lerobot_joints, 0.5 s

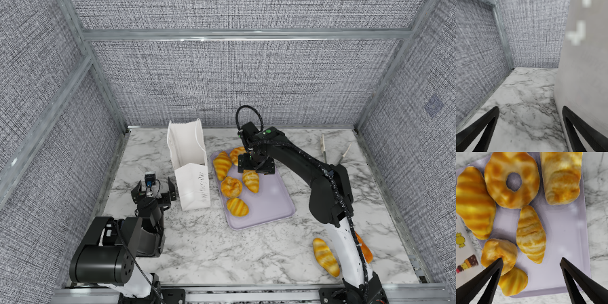R joints 34 135 125 -67 4 36, 430 -29 90, 20 6 -98, -3 -100 -6, 88. L joints -1 88 9 71 -13 3, 356 333 134, 97 20 -14, 19 -98 -8, 93. Camera -111 75 880, 63 0 -78, -1 -100 0
{"right_j1.pos": 34.0, "right_j2.pos": 135.4, "right_j3.pos": 124.9, "right_j4.pos": -67.4, "right_j5.pos": 3.9, "right_j6.pos": 35.7, "right_grip.pos": 94, "left_j1.pos": -1.4, "left_j2.pos": 88.4, "left_j3.pos": 9.5, "left_j4.pos": 71.3, "left_j5.pos": -12.7, "left_j6.pos": 2.8, "left_grip.pos": 100}

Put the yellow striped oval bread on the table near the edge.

{"right_j1.pos": 33.6, "right_j2.pos": 140.3, "right_j3.pos": 120.1, "right_j4.pos": -57.2, "right_j5.pos": 3.7, "right_j6.pos": 36.0, "right_grip.pos": 95, "left_j1.pos": -1.4, "left_j2.pos": 88.4, "left_j3.pos": 9.5, "left_j4.pos": 71.3, "left_j5.pos": -12.7, "left_j6.pos": 2.8, "left_grip.pos": 100}
